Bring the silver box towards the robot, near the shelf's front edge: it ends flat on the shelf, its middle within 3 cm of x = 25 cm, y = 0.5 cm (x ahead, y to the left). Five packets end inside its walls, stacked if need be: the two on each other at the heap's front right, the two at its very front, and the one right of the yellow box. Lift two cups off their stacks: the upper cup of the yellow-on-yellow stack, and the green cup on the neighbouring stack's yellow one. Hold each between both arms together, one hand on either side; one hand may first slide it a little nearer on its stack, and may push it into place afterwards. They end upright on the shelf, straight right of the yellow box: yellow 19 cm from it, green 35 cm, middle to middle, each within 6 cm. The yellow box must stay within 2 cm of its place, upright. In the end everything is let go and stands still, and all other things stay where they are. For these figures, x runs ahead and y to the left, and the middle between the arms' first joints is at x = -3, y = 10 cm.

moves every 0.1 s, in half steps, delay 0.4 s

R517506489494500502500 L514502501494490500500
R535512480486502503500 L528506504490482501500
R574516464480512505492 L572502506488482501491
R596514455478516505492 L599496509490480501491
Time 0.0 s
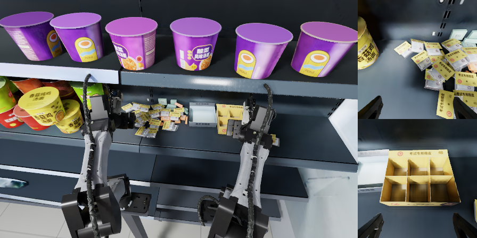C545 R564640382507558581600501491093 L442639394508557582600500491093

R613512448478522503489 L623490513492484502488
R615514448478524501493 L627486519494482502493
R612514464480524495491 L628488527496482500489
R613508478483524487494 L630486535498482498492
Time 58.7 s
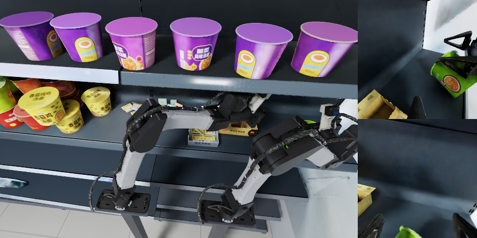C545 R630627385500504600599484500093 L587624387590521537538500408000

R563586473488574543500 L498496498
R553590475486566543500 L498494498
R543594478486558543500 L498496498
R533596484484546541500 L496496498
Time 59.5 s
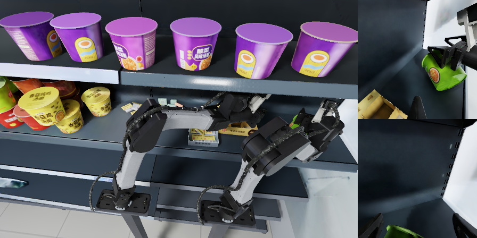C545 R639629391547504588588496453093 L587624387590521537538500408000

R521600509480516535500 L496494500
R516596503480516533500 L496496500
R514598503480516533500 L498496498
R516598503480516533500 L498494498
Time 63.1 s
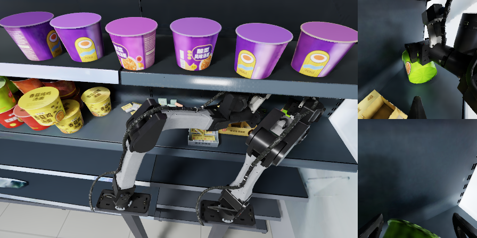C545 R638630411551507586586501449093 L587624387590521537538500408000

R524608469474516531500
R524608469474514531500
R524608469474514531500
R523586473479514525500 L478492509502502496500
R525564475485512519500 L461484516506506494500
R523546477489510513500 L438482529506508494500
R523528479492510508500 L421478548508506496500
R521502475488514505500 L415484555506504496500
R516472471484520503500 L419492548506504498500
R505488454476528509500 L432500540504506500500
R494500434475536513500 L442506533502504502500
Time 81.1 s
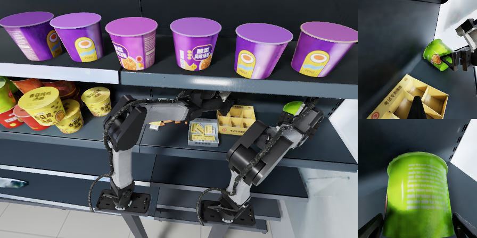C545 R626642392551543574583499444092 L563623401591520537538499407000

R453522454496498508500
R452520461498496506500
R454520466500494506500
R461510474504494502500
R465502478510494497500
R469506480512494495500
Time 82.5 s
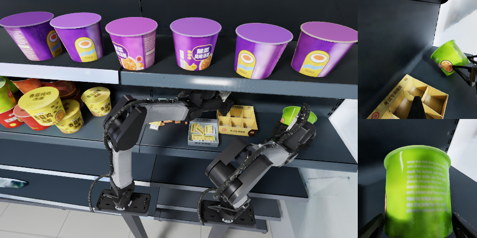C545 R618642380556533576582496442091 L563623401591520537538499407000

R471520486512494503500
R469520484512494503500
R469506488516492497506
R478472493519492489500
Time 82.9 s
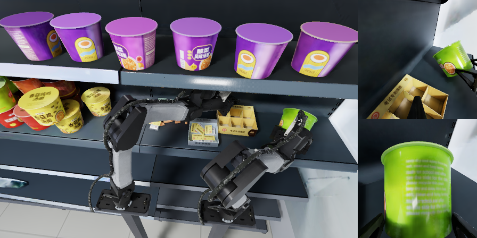C545 R616644377557528578581496442090 L563623401591520537538499407000

R500500500500500500506
R500500500500500500500
R500496502502500500506
R500468506508498492500
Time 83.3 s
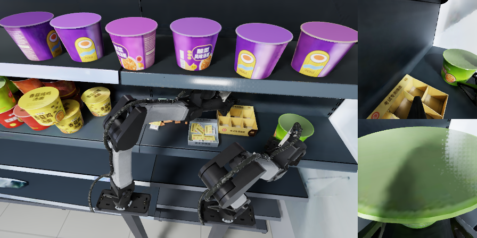C545 R612657372555537575580502440086 L563623401591520537538499407000

R498468508510496491500
R498468508510496491500
R498468508510496491500
R476474495508488496514
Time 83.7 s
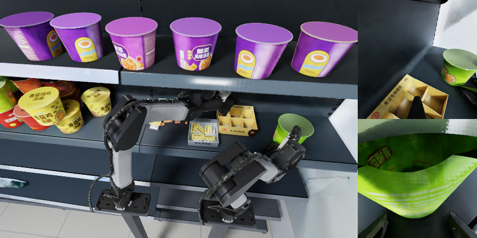C545 R611661370555542573579503439081 L563623401591520537538499407000

R457482480506482498500
R449468475510476493500
R447456481513472489500
R466438496519460485500 L522502495502496498500
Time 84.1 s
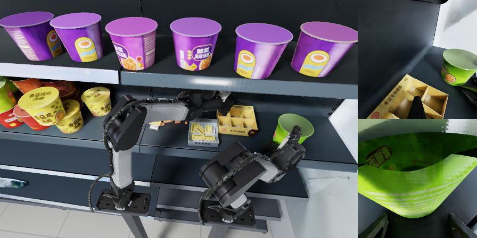C545 R611661370555542572579502439083 L563623401591520537538499407000

R482424507523452481500 L544506492502492498500
R499418510527446479500 L571520476500490498500
R505406514531440474500 L584530463500492500500
R507408510533438472500 L584536461498492500500
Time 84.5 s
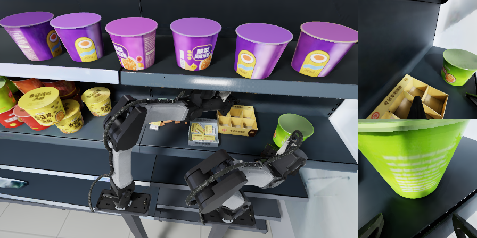C545 R607660363552542574581503441092 L563623401591520537538499407000

R504408506532440470500 L580538466498492502500
R502414504533440472500 L571550476496492506500
R498418500531442474500 L565564484495494512500
R498422500531446476500 L554568501493496514500
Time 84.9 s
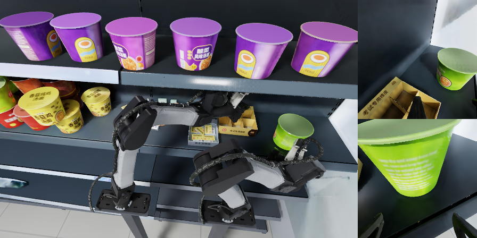C545 R610658360539538584589509455092 L574628395590521537539499408000

R496426500533452478500 L545568512493496516500
R495434512529456480500 L527550517495496512500
R495440520527458483500 L515530513496498508500
R497448524521470485500 L501508510500500502500
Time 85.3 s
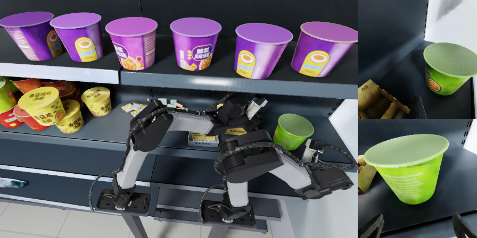C545 R615652358521528594596510475092 L588637388589526537538499408000

R499454522519480487500 L494492508502502498500
R487460517515488487500 L494492506
R495462510513494487500 L494492508
R496464508513496487500 L494492506
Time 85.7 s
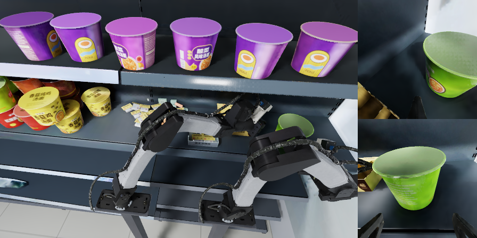C545 R620648358504522597600506495092 L593644390588531537539499408000

R498464508513498489500 L494492504
R498464508513498489500 L496492504
R498464508513498489500 L496492504
R496464508514498491500 L496492504
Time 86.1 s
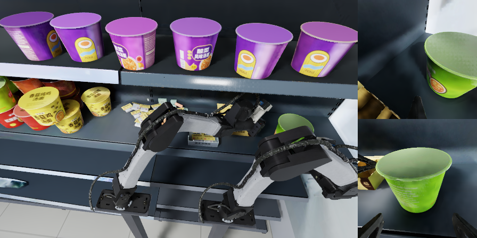C545 R619648360499522598600505500092 L593644391587531537539499408000

R496464508514498491500 L496492504
R496464508514498491500 L496492504
R496464508514498491500 L496492504
R494464508514498491500 L496492502
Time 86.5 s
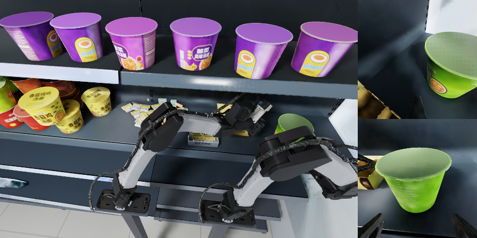C545 R620648360499522598600504500092 L593644391587531537540499408000

R494464508514498491500 L498494500
R494462508514496491500 L498494498
R496460508513496489500 L498496496
R496460508513498489500 L498496498
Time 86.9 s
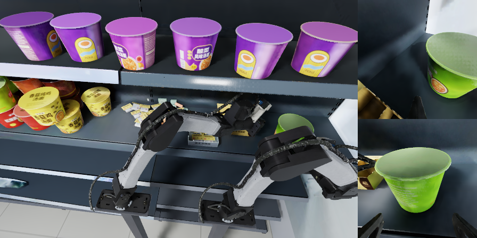C545 R620649360499522598600504500092 L592644391588531537539499408000

R500460508513498489500 L498496498
R500460508513498489500 L498498496
R498460508513498489500 L498498498
R498460508513498489500 L498496498
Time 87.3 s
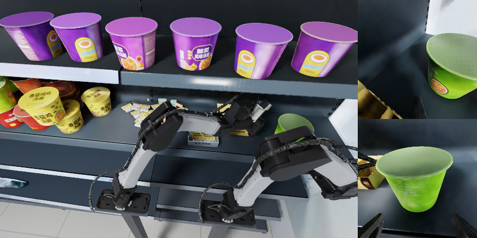C545 R619649359499522598600505500092 L592643392588530537539499408000

R498460508513498489500 L498498498
R498460508513498489500 L498498498
R496460508513498489500 L498498498
R496462506514496491500 L498498498
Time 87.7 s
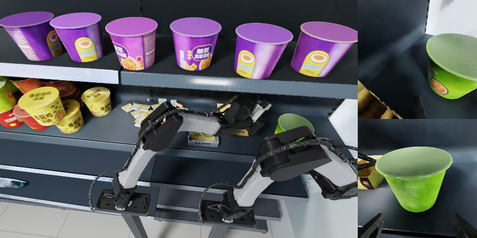C545 R619649360499522598600505500092 L592643392588530537539499408000

R494466506514496493500 L498498498
R496468506512496493500 L498498498
R500468508512498493500 L498498498
R500468508512498493500 L498498498
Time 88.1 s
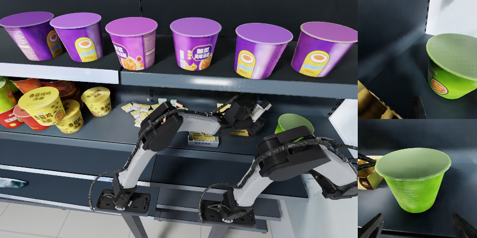C545 R620648360500522598600503500092 L592643392588530537539499408000

R502468508512498493500
R500468506512498493500
R500468506512498493500
R500468508512498493500 L498496498
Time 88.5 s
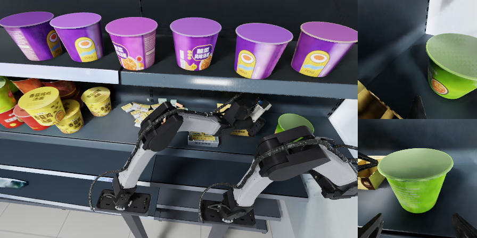C545 R619648360499522598600503500092 L592643392588530537539499408000

R500468508512498493500 L498494498
R500468508512498493500 L498494498
R498468506512498491500 L498494498
R498468506512498491500 L500492498
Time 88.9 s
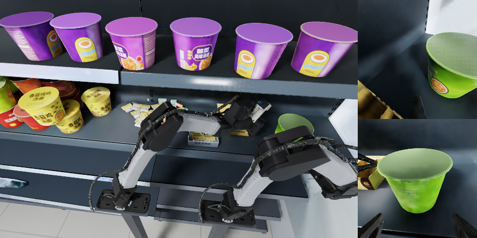C545 R619648360499522598600503500092 L592644391588531537539499408000

R498468506512496491500 L500490498
R498468506512496491500 L500488500
R498468506512498493500 L500488500
R500468506512498493500 L500488500
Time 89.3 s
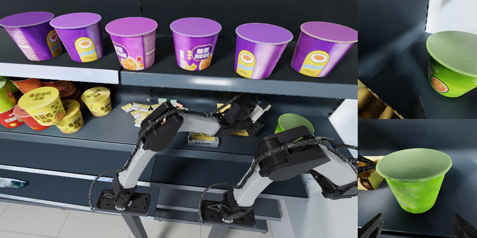C545 R619648360499522598600504500092 L592644391588531537539499408000

R500468506512498493500 L500490500
R500468506512498493500 L500488498
R500468506512498493500 L500490498
R500468506512498493500 L500490500
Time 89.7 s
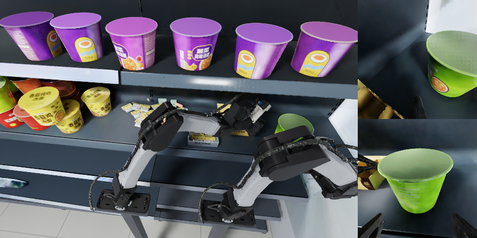C545 R619648360499522598600503500092 L592644391588531537539499408000

R500468506512498493500 L500490500
R500468506512498493500 L500490500
R500468506512498493500 L500490498
R500470506512498493500 L500490500
R500476506510498493500 L500490500
R502482504506498494500 L500490498
R502488502 L500490500
R504490502 L500490500
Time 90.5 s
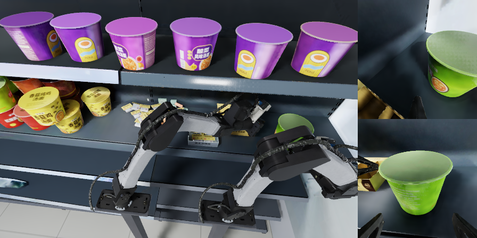C545 R619647360499520598600503501092 L592644391588531537539499408000

R502492502 L500490498
R500494502 L500490498
R500494500 L500490500
R513504513500496498500 L516498507500500500500
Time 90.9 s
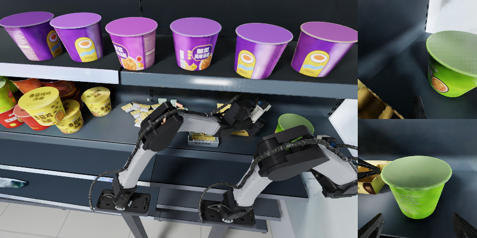C545 R619645360499517599600501501092 L592644391588531537539499408000

R525514527500492498500 L535508514500500502500
R524510537500494498500 L559508523498498504500
R518508539 L578528530496498506500
R508498534 L578556528495498514500
R504492530 L573572522491498519500
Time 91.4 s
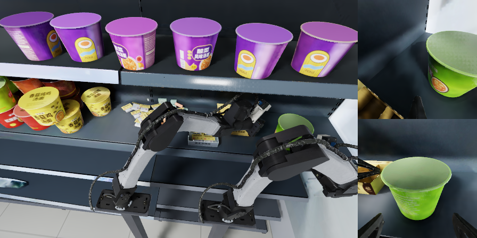C545 R620644361498517599600500502092 L593643392588530537539499408000

R507490524 L563570515491498517500
R509496518 L557560509493498514500
R509504510496504498500 L540556498493498512500
R508506506496504498500 L530552494495498512500
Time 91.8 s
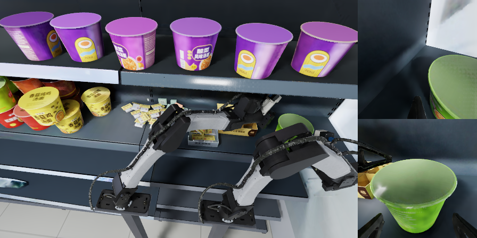C545 R620645368494516599600501506092 L604637397589525537539500408000

R506508502496504498500 L517554489495496512500
R504508500496504498500 L511552487495496510500
R498508500 L509548479494500508500
R494506500498500500500 L512544469494504506500
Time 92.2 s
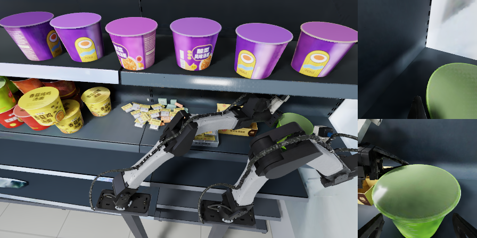C545 R620643370493515599600502506092 L612638399589526537538500408000

R492504502 L516544461492508506500
R490502505500496500500 L520532455494510504500
R492502504 L520524455494510502500
R492502504 L520524457494510502500
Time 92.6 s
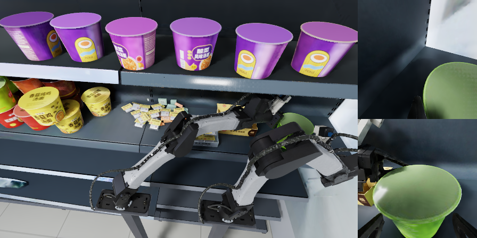C545 R620643370494515599600502506092 L613639399589527538539500408000

R492502504 L520524457494510502500
R494500506 L520524455494512502500
R494500506 L520524455494512502500
R494500506 L520524455494512504500
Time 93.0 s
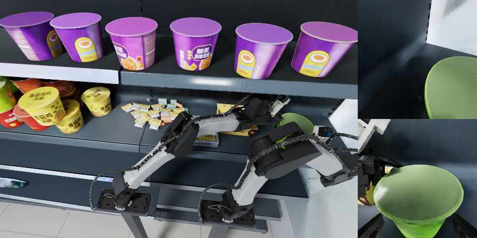C545 R620643370494515599600502506092 L612641399588528538540500408000

R494500506 L520524455494512504500
R494500506 L520524455494512504500
R494500506 L520524455494512504500
R494500504 L520524455494512504500
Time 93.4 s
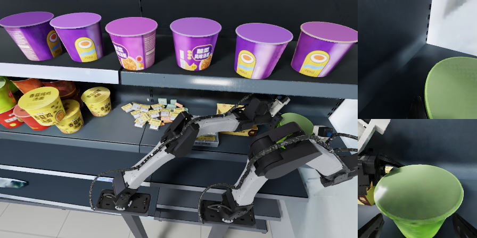C545 R620643370494515599600502506092 L612641399588528538540500408000

R494500504 L520524455494512504500
R494500504 L520524455494512504500
R494502504 L520524455494512504500
R494500504 L520524457494510504500
R494500504 L518522457494510504500
R494502504 L518522459494510504500
R494500504 L518522459494510504500
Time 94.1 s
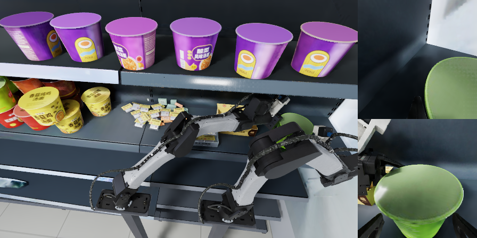C545 R620643370493515599600502506092 L612641399588528539540500408000

R494500504 L518522459494510504500
R494500504 L518522459494510504500
R494502504 L518522459494510504500
R494500504 L518522459496510504500
R496500504 L518522459496510504500
R494500504 L518522459496510504500
R494500504 L518522459496510504500
R496500504 L518522459496510504500
R496486506502498496500 L518500457496510502500
R496470506502496494500 L518478455496510500500
R498462506502498494500 L520480455496510500500
R496452504504496494500 L524484455496510500500
R498448500504498494500 L530488454498512500500
R502444496504500496500 L535494452498514500500
